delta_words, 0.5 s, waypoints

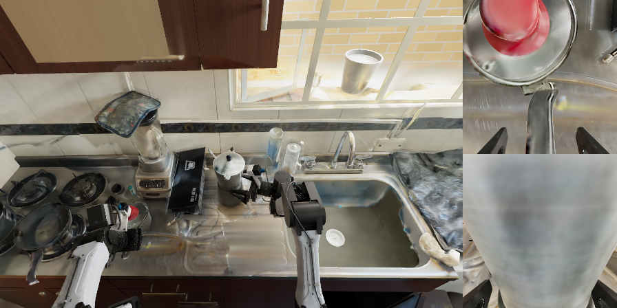R -4 756 584, -96 -2 27, 26 3 96, 95. L -367 772 361, -4 89 46, 100 0 8, 66. Camera 1043, -2 71 70, 100 3 0

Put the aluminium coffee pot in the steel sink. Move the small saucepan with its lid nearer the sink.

R left 7 up 1 away 6 tipaway 0 L right 0 close 1
